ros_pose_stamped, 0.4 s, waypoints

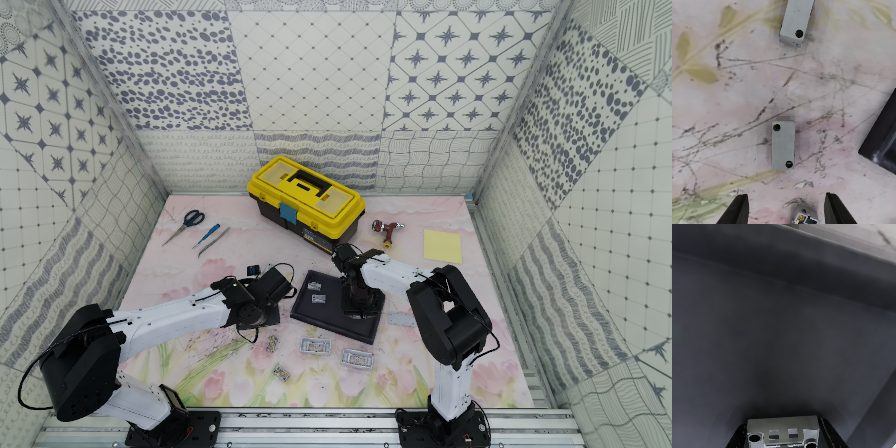R 274 -127 23, -1 0 -100, -5 -100 0, 36. L 248 130 74, 37 6 -93, 19 -98 1, 44. Camera -109 -63 886, 63 0 -77, 0 -100 0
right_pose: {position: {x: 0.2737, y: -0.1273, z: 0.0233}, orientation: {x: -1.000, y: 0.023, z: 0.003, w: 0.002}}
right_gripper: {position: 0.0355}
left_pose: {position: {x: 0.2476, y: 0.1301, z: 0.0743}, orientation: {x: -0.978, y: -0.092, z: -0.188, w: 0.014}}
left_gripper: {position: 0.0435}

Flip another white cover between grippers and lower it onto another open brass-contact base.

right_pose: {position: {x: 0.2784, y: -0.1130, z: 0.0709}, orientation: {x: -0.993, y: -0.055, z: -0.075, w: 0.077}}
right_gripper: {position: 0.0280}
left_pose: {position: {x: 0.2592, y: 0.1120, z: 0.1124}, orientation: {x: -0.969, y: -0.105, z: -0.189, w: -0.122}}
left_gripper: {position: 0.0440}
